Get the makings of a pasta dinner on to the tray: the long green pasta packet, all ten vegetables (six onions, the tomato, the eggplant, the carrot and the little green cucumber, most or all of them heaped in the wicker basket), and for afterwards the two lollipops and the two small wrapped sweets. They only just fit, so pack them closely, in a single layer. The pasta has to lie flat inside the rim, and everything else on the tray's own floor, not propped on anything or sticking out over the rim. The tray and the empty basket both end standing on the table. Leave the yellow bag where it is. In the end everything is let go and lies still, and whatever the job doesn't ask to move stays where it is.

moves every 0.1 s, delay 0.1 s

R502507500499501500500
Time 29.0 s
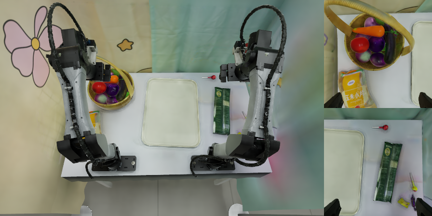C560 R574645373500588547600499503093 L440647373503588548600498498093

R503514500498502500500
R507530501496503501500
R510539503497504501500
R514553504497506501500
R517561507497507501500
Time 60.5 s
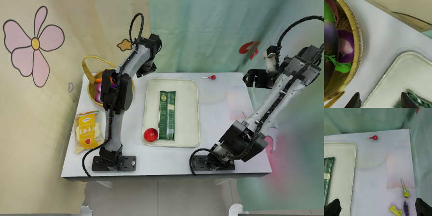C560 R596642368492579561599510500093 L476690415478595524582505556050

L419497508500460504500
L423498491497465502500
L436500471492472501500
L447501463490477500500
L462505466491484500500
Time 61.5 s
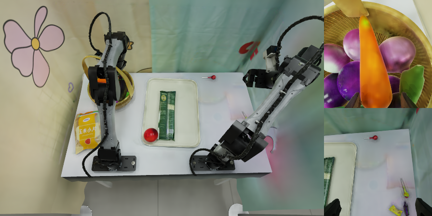C560 R596642368492579561599510500093 L439696414466594501537512592050

L496487494
L496487494
L496488494
L496492494
L497496496
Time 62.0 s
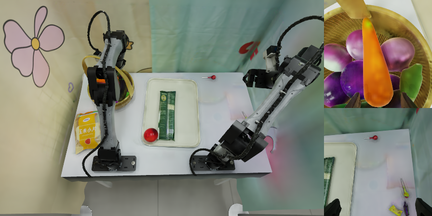C560 R596642368492579561599510500093 L439693413466594502536511593050

L499500498
hold
hold
hold
L501501502
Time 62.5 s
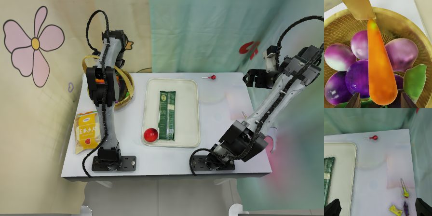C560 R596642368492579561599510500093 L438692412466594501536512593050

L500502501
L500502501
L500503500
L501503500
L500503500
L500510500498502502509
L499518500497504504509
L495528500497504504506
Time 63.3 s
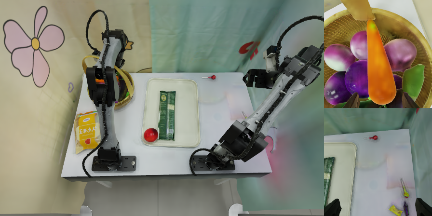C560 R596642368492579561599510500093 L438692412466594501536511593056

L490534501498503504500
L489530503500503503500
L488524506501502502500
L490514506502502502500
L494510503
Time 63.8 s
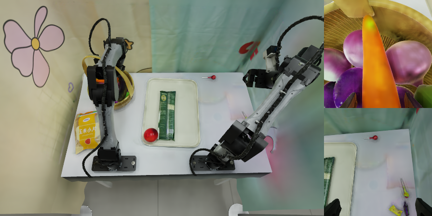C560 R596642368492579561599510500093 L436702412464593500537514592059

L497508500
L498507498
L498506497498501501494
L498506497498501501494
L499505497498501501488
